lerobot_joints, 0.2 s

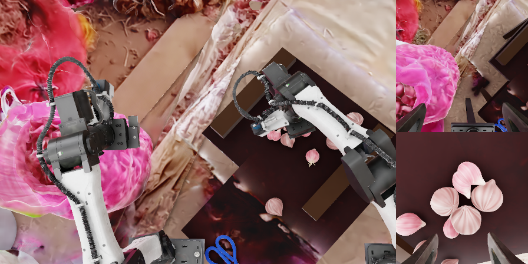R joints 37 133 110 -69 0 -73, 348 -41 61, -3 -2 -100, 94 35 -4, 61. L joints 14 78 97 -85 5 12, 272 360 323, 42 0 -91, 1 -100 0, 94. Camera 5 -15 1280, 25 19 -95, 3 -98 -19
{"right_j1.pos": 37.4, "right_j2.pos": 132.8, "right_j3.pos": 110.1, "right_j4.pos": -69.4, "right_j5.pos": -0.1, "right_j6.pos": -72.7, "right_grip.pos": 64, "left_j1.pos": 13.6, "left_j2.pos": 78.3, "left_j3.pos": 97.2, "left_j4.pos": -84.9, "left_j5.pos": 5.3, "left_j6.pos": 12.0, "left_grip.pos": 100}

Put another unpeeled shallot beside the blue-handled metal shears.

{"right_j1.pos": 37.4, "right_j2.pos": 133.4, "right_j3.pos": 106.3, "right_j4.pos": -63.5, "right_j5.pos": -0.2, "right_j6.pos": -72.7, "right_grip.pos": 64, "left_j1.pos": 13.6, "left_j2.pos": 78.3, "left_j3.pos": 97.2, "left_j4.pos": -84.9, "left_j5.pos": 5.3, "left_j6.pos": 12.0, "left_grip.pos": 100}
